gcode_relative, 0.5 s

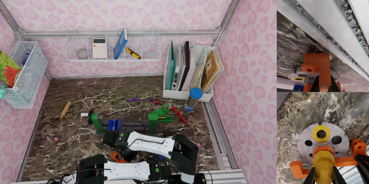R 134 0 83, 0 0 -100, -76 -65 0, 28. L 65 -40 40, 26 29 -92, -75 66 0, 14. Camera -88 -45 979, 57 -3 -82, -5 -100 0

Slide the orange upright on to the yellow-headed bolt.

T1 G91 G1 X-0.1 Y0.0 Z-0.9 A0.0 B0.0 C0.0 S0.0
T2 G91 G1 X0.6 Y0.6 Z-0.2 A0.0 B0.0 C0.0 S0.0
